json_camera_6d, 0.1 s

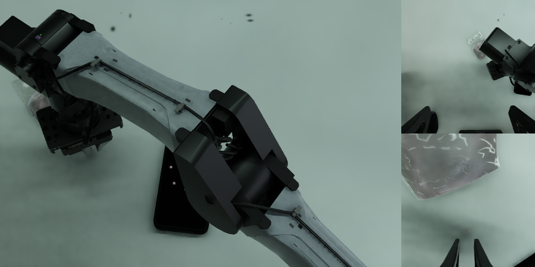R -162 19 893, 0 47 88, 92 -35 19, 19. L -276 -55 613, -4 2 100, 100 -3 4, 95. Camera 823, 0 -47 -88
{"right": {"position": [-0.162, 0.019, 0.893], "rotation": [-0.400, -0.810, 0.429, 0.917, -0.353, 0.189], "gripper": 0.019}, "left": {"position": [-0.276, -0.055, 0.613], "rotation": [-0.032, -0.999, 0.022, 0.999, -0.031, 0.037], "gripper": 0.095}}

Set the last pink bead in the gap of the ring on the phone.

{"right": {"position": [-0.163, 0.014, 0.900], "rotation": [-0.400, -0.820, 0.409, 0.916, -0.348, 0.198], "gripper": 0.020}, "left": {"position": [-0.276, -0.055, 0.613], "rotation": [-0.032, -0.999, 0.022, 0.999, -0.032, 0.037], "gripper": 0.095}}
